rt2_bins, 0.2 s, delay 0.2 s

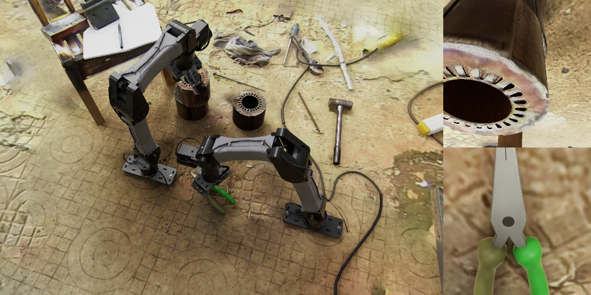R -6 56 58, 1 -3 -100, 90 -43 2, 83. L 290 265 250, 23 24 -94, -82 57 -6, 59. Camera -460 -131 1135, 49 16 -86, 32 -95 0

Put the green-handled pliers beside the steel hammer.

0 128 128 122 128 128 128 26 128 128 128 128 128 128 88
